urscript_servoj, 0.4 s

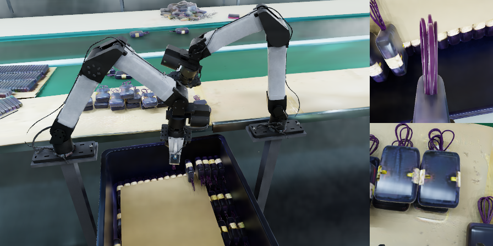R joints 73 100 71 -41 34 55, 204 -50 114, 61 10 -78, 19 -98 2, 75. L joints -99 123 83 -53 -16 91, -13 8 -7, 28 2 -96, 18 98 8, 25. Camera -813 116 697, 79 -14 -60, -18 -98 0
servoj([1.2667, 1.7380, 1.2313, -0.7167, 0.5919, 0.9608]) # right
rq_move(54) # right
servoj([-1.7287, 2.1545, 1.4473, -0.9311, -0.2758, 1.5961]) # left
rq_move(188) # left

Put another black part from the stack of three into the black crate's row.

servoj([1.2301, 1.8064, 1.1348, -0.5122, 0.6950, 0.9852]) # right
rq_move(56) # right
servoj([-1.6295, 2.3036, 1.5117, -0.7996, -0.0600, 1.5254]) # left
rq_move(216) # left
